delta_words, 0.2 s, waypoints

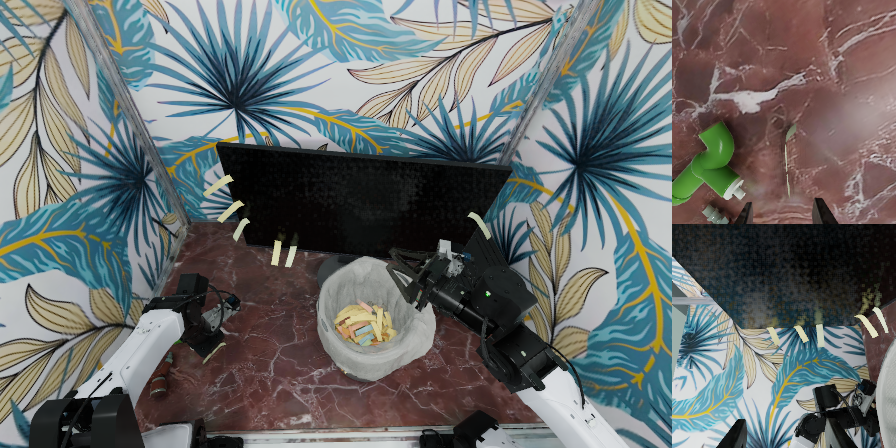R 130 448 335, -73 3 68, 2 100 -3, 47. L -304 767 301, -2 99 15, 79 11 -60, 33. Camera 847, 2 72 69, 100 -3 0

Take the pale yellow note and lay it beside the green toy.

R right 1 up 2 away 1 tipleft 1 open 1 L right 2 up 3 near 12 tipnear 2 cw 1 open 1
